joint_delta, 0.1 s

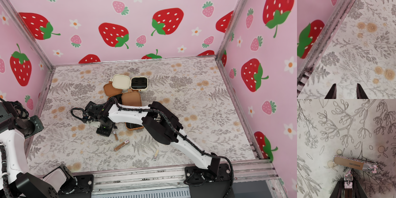R joints 62 139 112 -46 -3 -11, 245 171 14, 9 29 -95, 96 -29 1, 20. L joints 34 59 48 -47 2 5, 221 444 162, 46 25 -85, 47 -88 0, 29. Camera -136 -45 849, 56 -2 -83, -7 -100 -2

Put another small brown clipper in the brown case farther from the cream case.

R500500510490500500491 L500500500500500500501
